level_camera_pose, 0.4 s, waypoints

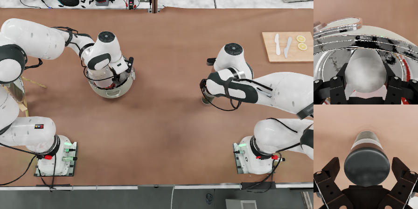R 297 1011 512, 1 100 1, 100 -1 9, 88. L -211 1065 614, 0 100 0, -17 0 -99, 59. Camera 1148, 0 92 39, 100 0 0
R574753378501600501600499509088 L447766403500600500483500401059

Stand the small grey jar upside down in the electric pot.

R574753378500600500600500509088 L448766404500600499483499401020
